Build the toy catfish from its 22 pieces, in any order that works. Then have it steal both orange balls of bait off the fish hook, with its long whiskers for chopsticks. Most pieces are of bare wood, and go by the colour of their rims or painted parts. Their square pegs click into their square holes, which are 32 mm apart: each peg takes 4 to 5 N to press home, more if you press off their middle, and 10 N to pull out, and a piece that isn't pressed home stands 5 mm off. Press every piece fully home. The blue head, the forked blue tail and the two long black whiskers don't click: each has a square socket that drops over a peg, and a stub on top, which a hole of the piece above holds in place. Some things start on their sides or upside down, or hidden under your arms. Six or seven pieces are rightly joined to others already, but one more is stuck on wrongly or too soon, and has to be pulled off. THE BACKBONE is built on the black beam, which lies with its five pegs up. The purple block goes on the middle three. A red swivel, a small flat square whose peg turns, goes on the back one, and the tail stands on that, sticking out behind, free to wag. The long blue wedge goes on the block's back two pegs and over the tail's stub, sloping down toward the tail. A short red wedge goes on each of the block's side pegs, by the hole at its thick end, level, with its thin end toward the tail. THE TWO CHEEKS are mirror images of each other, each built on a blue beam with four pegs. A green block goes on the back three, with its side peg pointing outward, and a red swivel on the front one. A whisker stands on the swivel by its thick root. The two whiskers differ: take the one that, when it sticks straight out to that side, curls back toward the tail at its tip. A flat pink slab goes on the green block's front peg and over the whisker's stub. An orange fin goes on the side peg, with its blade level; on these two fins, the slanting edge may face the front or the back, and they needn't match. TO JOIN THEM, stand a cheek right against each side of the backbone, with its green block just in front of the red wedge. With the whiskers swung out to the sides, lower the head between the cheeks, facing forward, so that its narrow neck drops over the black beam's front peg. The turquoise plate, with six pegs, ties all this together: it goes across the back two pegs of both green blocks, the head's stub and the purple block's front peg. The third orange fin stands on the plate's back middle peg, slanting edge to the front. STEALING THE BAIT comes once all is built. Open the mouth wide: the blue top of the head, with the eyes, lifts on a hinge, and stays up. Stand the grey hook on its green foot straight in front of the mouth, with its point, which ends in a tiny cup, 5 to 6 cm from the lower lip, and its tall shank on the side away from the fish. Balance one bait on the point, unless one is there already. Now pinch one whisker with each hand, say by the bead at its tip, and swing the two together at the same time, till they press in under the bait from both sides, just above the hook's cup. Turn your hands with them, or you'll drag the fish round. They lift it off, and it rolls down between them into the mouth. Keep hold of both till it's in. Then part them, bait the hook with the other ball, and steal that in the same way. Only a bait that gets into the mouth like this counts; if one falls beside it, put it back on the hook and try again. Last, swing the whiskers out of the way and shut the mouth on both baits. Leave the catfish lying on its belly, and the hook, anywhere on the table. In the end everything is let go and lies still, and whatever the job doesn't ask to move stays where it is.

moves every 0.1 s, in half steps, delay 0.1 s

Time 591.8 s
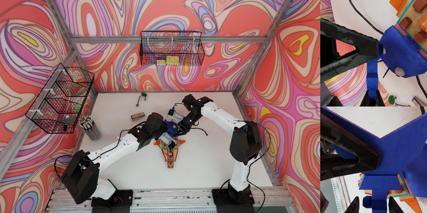C551 R518687351440575472533555577039 L508681362551563559440575472007

R500500502
hold
R511480509
R524460515502500500500
R541440509500510500500
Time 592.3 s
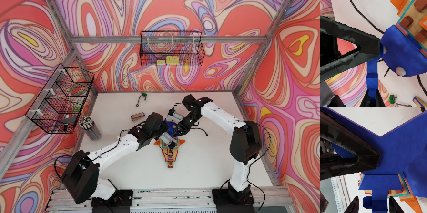C551 R519685352440575472533555577039 L508680362551562559440575473007

R560432497498520498500
R560458465484544498500 L500504498
R549480440473562497500 L500504498
R536506425464576498500
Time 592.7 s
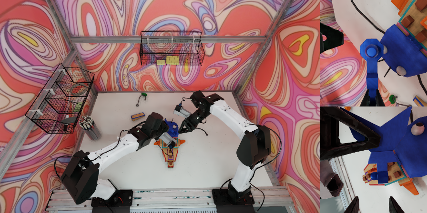C551 R528678347437575479546557568039 L508680362551562560440576473007

R521514439460584503500
R513516452461588509500 L492482485496496496493
R507516455457588513500 L484460470493492491493
R505512453456586519500 L487458455471474479493
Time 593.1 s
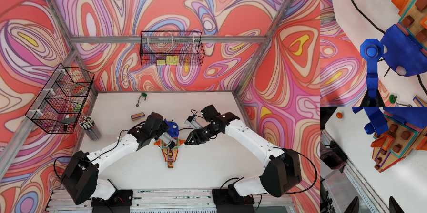C551 R534682332431572490567568531039 L507678361552561560442577472007

R505510453452584524500 L496470448452460471493
R505510455451578526500 L506500445434448467493
R505508459451574528500 L503520443424438467493
R499516478460556523500 L499536442420428469493
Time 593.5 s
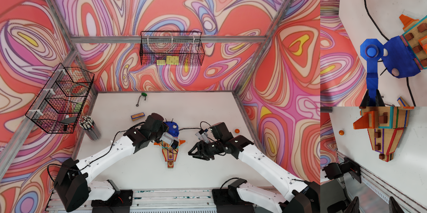C551 R537686320423564502563576487039 L509674352551566556462575446007

R495524495472540517500 L499544442418422471493
R491522513483524510500 L501542439420418473493
R490516519490514503500 L499540440423414477493
R490502521498506502500 L497534438427410478493
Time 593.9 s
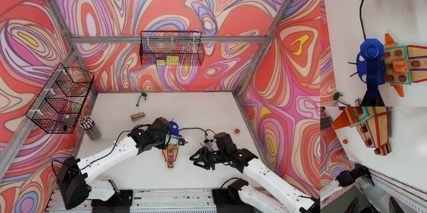C551 R538690317420560506555576466039 L510678342544577546497553415007

R490498519 L497530438431406482493
R492496517 L495532436436402485493
R494494517506502501500 L495532436440398487493
R494494515506502501500 L493532436445394490493
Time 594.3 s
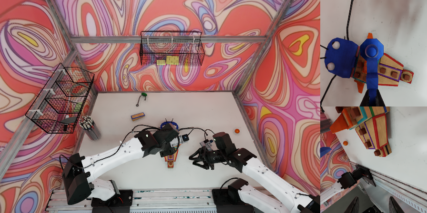C551 R538691318420560506555576465039 L513682330535586537538523410007

R496496515 L493530436451392494493
R496496515 L491530437457390497493
R496496515506500501500 L491532437462388498493
R496496515 L487540437470384501493
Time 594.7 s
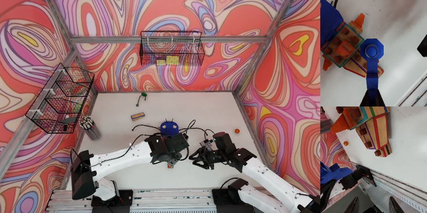C551 R537691318420560506554576464039 L515686317522593530580500440007

R496496515506500499500 L487546437476382503493
R496496515506502499500 L483574444485390506493
R496496515506502499500 L478598450491398507493
R496496515506502499500 L475598475497426508493
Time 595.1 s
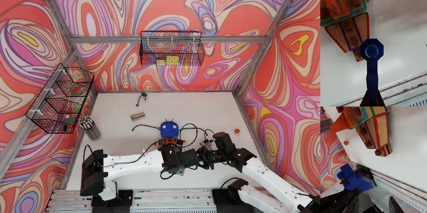C551 R537691318420560505554576464039 L517694307511595528598494479007

R496496515506502499500 L475592493501450510493
R496496515508500499500 L483554508505472507493
R498498514506502499500 L489528513507484507493
R498498514506502499500 L487514512507492509493
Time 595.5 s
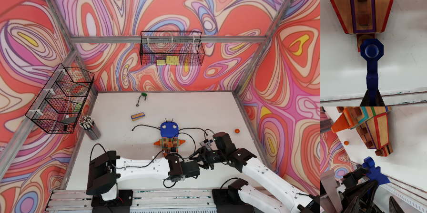C551 R537690318420560506554576464039 L516704305507596528600494498007

R498498514506502499500 L483514510505496511493
R498498514506502499500 L479514509506496515493
R498498514 L477514507504498516493
R497498512 L477514507504498516493
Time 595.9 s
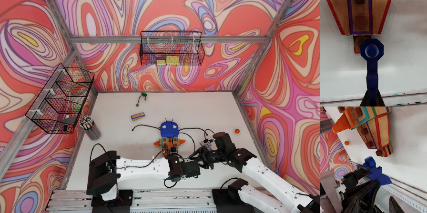C551 R537690318420559506554577465039 L517703305508596528600492500007

R499500512 L477516507504498518493
R499500512 L477516507504498518493
R499500512 L477514507504498516493
R499500512 L477514507504498516493
R499500512 L477514507504500516493
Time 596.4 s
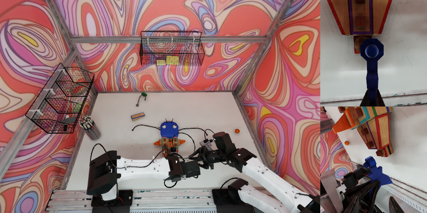C551 R537690318420559506554577465039 L517704305508596528600492500007

R499500512 L477514507504500516493
R499500510 L477514507504500516493
R501500508 L474514505504500518493
R501498506 L474514505504500518493
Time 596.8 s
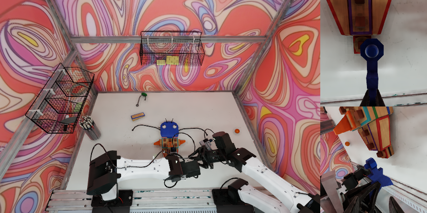C551 R537690319420559507554577465039 L517704305508595529600492500007

R501498506 L474512505504500516493
R501498506 L476512505504500516493
R500498504 L476512505502500516493
R500498504 L476512503502500514493
